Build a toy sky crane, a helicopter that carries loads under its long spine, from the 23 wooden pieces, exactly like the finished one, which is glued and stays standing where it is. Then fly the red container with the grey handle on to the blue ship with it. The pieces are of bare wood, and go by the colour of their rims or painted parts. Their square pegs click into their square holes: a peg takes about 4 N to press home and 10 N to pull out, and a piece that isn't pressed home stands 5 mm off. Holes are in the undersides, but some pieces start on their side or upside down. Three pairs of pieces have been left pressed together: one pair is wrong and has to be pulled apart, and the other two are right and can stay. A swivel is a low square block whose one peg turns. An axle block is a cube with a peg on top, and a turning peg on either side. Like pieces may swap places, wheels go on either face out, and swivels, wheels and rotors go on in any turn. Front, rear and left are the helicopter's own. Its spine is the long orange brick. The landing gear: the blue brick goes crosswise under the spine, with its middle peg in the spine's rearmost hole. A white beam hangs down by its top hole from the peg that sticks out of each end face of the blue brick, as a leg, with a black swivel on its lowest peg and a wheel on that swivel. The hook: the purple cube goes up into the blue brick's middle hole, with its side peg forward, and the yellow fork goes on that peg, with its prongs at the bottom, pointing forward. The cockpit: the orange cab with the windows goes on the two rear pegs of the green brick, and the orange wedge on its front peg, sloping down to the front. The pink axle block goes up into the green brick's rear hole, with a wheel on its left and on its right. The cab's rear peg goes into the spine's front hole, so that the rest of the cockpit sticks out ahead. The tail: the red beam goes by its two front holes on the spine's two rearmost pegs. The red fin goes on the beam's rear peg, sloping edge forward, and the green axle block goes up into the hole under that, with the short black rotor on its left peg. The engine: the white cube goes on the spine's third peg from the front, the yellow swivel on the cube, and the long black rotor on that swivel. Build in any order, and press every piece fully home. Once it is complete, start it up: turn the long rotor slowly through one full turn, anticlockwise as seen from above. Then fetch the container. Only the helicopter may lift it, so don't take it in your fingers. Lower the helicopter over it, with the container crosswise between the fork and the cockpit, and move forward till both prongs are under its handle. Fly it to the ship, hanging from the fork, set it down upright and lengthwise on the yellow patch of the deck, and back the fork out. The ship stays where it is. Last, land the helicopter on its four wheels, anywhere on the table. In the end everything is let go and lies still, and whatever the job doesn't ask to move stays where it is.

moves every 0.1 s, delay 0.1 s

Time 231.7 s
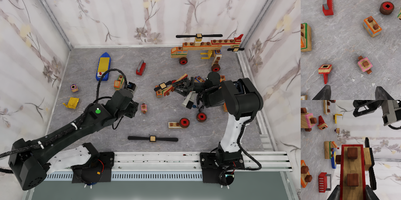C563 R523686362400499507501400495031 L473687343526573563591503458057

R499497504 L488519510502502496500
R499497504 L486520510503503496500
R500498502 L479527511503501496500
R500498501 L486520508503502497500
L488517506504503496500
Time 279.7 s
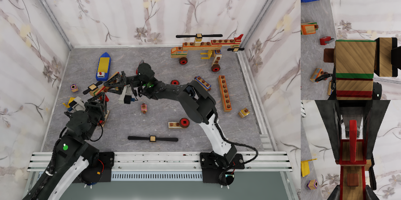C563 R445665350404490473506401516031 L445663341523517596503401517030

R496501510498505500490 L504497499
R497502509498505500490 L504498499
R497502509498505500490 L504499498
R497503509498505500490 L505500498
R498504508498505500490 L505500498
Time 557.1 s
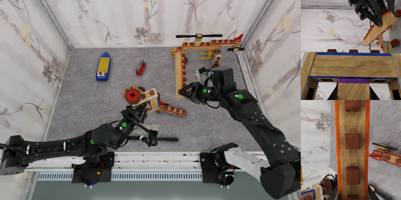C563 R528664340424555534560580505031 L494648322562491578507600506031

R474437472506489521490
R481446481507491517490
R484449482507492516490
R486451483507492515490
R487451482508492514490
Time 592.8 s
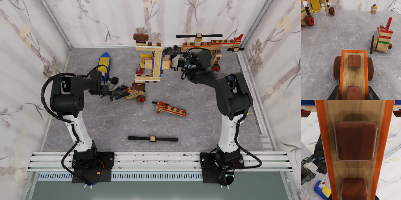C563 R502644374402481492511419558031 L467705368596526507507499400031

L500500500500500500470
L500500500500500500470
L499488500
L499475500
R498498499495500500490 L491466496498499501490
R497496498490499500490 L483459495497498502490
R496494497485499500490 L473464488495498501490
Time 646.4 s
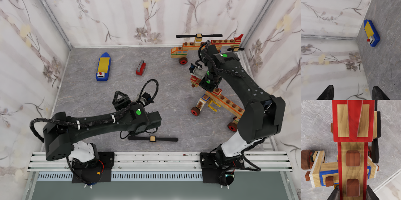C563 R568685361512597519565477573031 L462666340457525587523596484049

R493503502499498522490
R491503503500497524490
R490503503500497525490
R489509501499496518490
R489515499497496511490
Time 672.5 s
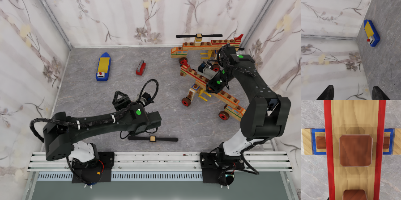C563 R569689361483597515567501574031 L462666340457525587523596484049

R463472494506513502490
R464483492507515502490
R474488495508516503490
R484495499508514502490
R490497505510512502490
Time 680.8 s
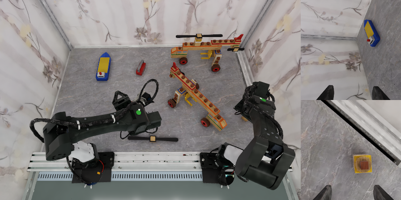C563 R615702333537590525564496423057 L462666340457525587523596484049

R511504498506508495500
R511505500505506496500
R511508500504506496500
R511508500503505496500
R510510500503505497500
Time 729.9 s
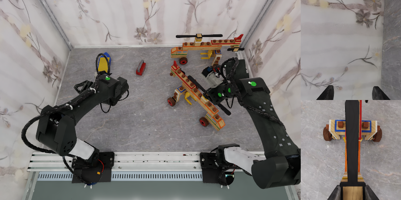C563 R560673345472587541580497560031 L415666349412525539528596500049

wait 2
R499498502501500501490
R499496502
R499495503502500501490
R498493503503500501490
R498493503503500501490
R498493503503500501490
R499493503503500501490
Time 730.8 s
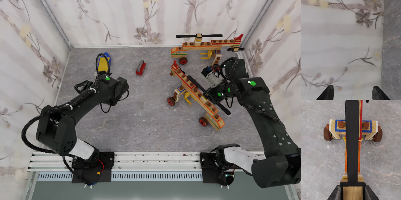C563 R560673345472587541580498561031 L415666349412525539528596500050

R500493503503500501490
R500493503503500501490
R500493503503500501490
R500493503503500501490
R500493503503500501490
R500493503503500501490
R500494503503500501490
R500494504503500501490
R500494504504500500490
R500494504504500500490
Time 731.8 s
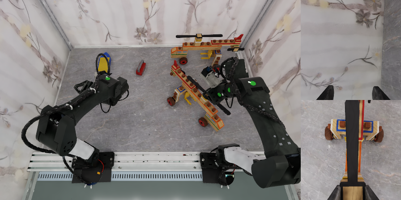C563 R559673345471587540579498561031 L415666349412525539528596500050

R500494504503500500490
R502498502502501500490
R502502500500501499490
R501503500500500499519
R501503500500500499519
R502502500500500499518
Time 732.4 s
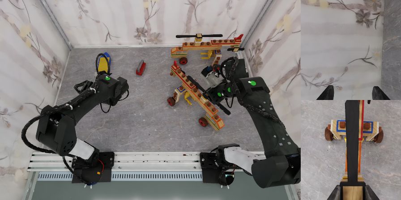C563 R559672345471586541579498561040 L415666349412525539528596500050

R503506498
R503510497497501498500
R503511496496501498500
R503511496496501498500
R503499497496501498500
R503488497496501498500
R499478510494498495460
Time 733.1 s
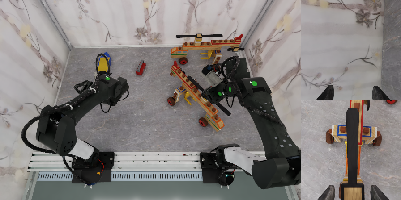C563 R559670346470585542579498561049 L415666349412525539528596500050

R495473524493495493460
R496484529490493491470
R497498522489492491491
R500505511489492491500
R500505506490492492500
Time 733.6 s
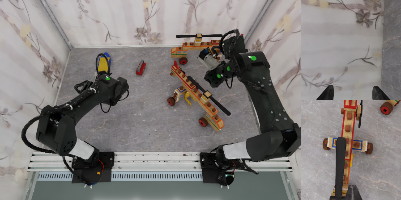C563 R557661358472589536576497565000 L415666349412525539528596500050

R500503504492493493500
R500507501493495494500
R501511498494496495500
R500513497494497496500
R500513498495497496500
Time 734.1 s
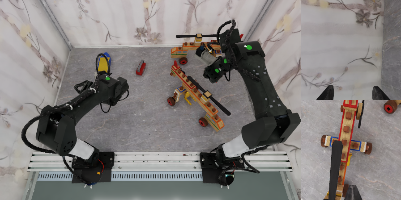C563 R557662362475592530571497570000 L415666349412525539528596500050

R500515499495497496500
R500515500495497497500
R500513499496498497500
R500512499496498497500
R500510498496499498500
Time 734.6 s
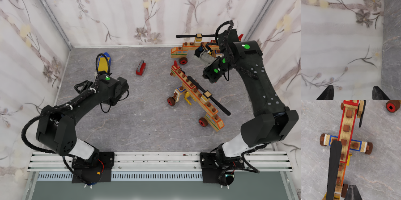C563 R557663362475593529570497572000 L415666349412525539528596500050

R500510497496499498500
R500510497496499498500
R500510497496499498500
R500510497496499498500
R500508497497499498500
R501504497
R501501498
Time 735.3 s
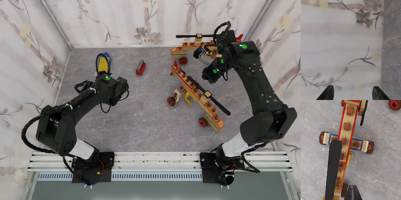C563 R556666362476594526569497572000 L415666349412525539528596500050

R501500498
hold
hold
hold
hold
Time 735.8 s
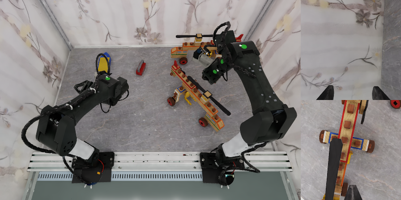C563 R557666362477594525569498573000 L415666349412525539528596500050

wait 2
R500507501
R499514502
R499518502
R499516505503500500500
R498512507505500501500
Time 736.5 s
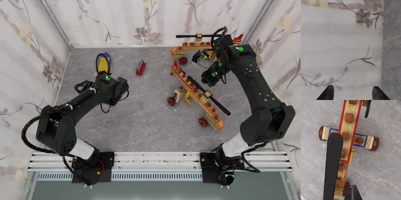C563 R557672360477595521569500573000 L415666349412525539528596500050

R498510507506500501500
R492503505506500501500
R487495503506500501500
R483490500507500501500
R483489498506502501500
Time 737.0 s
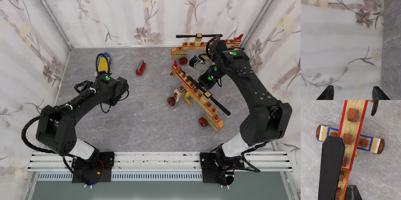C563 R554678361478595520567500574000 L415666349412526539528596500050

R485490495505503501500
R485491494504503502500
R487493492504504502500
R487493490504504502500
R488492489504504502500
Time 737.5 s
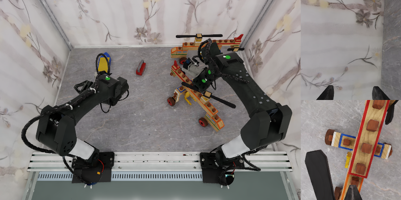C563 R547678357478595522566498575000 L415666349412526539528596500050

R488492489503503502500
R490492488503504502500
R491493487503504502500
R493494485503504502500
R495493485503503502500
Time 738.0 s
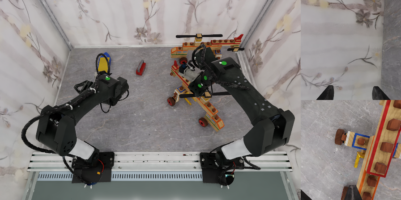C563 R543678351478595522566498575000 L415666349412526539528596500050

R496493486503503502500
R497494485503503502500
R499494484503503502500
R500495483503503502500
R502494484503503502500
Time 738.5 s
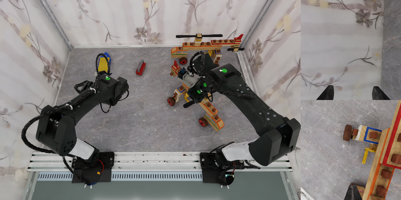C563 R542677344478595523566497575000 L415666349412526539528596500050

R503495484502503502500
R505495484502503502500
R507496483502503501500
R509497483501503501500
R510497483
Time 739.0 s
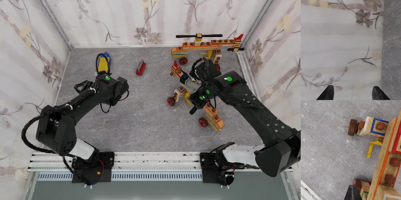C563 R543677338477594524567497574000 L415666349412526539528596500050

R511498484
R513498485
R515498486
R516498487
R517498488
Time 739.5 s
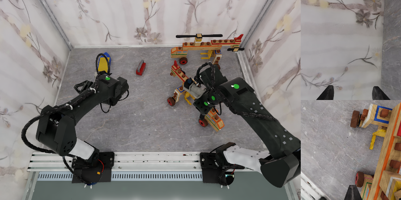C563 R547676332478594525568496574000 L415666349412526539528596500050

R517498488
R516499489
R516499490
R516499492
R516499493
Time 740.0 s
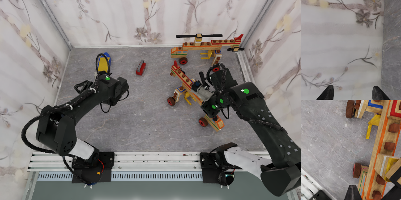C563 R555676329479594526569496572000 L415666349412526539528596500050

R516499494
R516499495500497502500
R515499497500497502500
R515499499501497502500
R512499500501497502500
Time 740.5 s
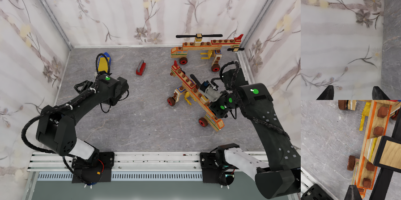C563 R562676328479594525570496571000 L415666349412526539528596500050

R510499501501497502500
R507499501500497502500
R503499500500497502500
R503498502500498502500
R503497503501498503500
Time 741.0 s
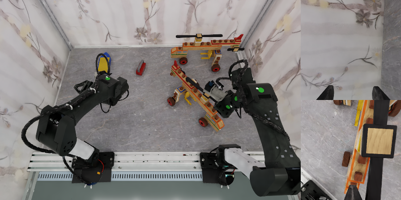C563 R567677329479595525569496572000 L415666349412526539528596500050

R505497505
R505496506501499503500
R502495504
R499494503502499502500
R497492503502499502500
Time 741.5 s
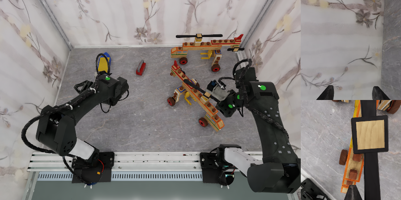C563 R570678330479595524569497573000 L415666349412526539528596500050

R497492503502499502500
R498492503502500502500
R498492503503500502500
R498494503502500502500
R498496501
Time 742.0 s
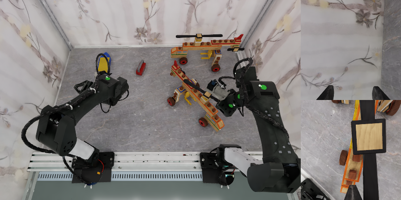C563 R569677330478594524568497573000 L415666349412526539528596500050

R499497501
hold
hold
hold
hold
